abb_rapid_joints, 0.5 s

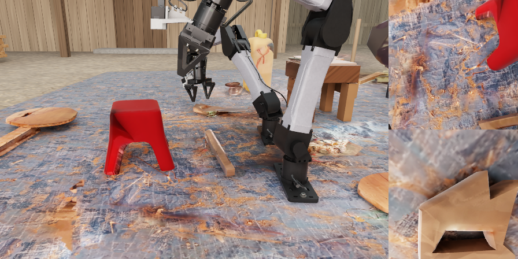R joints -52 132 121 -81 0 -10, 269 -521 69, -4 6 -100, -67 -74 -1, 92. L joints 13 77 100 -85 6 12, 276 227 300, 45 0 -89, 0 -100 -1, 92. Camera 214 920 384, 6 -95 -31, -100 -6 0
T_ROB_R: MoveAbsJ [-51.9,132.5,120.5,-81.4,0.4,-10.1], vmax, fine, tool0;
T_ROB_R: g_MoveTo 92.0;
T_ROB_L: MoveAbsJ [12.6,77.4,99.6,-84.9,6.2,11.6], vmax, fine, tool0;
T_ROB_L: g_MoveTo 92.0;

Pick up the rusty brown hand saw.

T_ROB_R: MoveAbsJ [-52.6,135.0,118.0,-71.8,0.5,-9.7], vmax, fine, tool0;
